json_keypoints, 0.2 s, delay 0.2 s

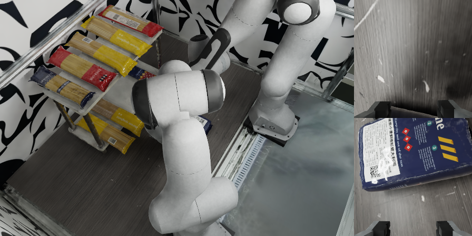R 278 -179 115, -18 19 -96, 97 -13 -21, 45. L 233 43 34, -21 -30 -93, 97 7 -24, 45. Camera -109 516 1177, 32 -43 -84, -82 -57 -2
{"right": {"points": [300.2, -202.1, 230.5, 247.0, -174.9, 121.5, 309.7, -183.2, 108.0]}, "left": {"points": [258.0, 79.1, 145.3, 264.2, 45.6, 25.7, 201.0, 41.2, 41.5]}}

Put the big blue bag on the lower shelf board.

{"right": {"points": [276.3, -206.4, 227.9, 219.6, -180.1, 120.4, 283.3, -179.4, 106.7]}, "left": {"points": [246.9, 84.9, 151.5, 256.6, 52.6, 31.8, 192.9, 48.8, 45.4]}}
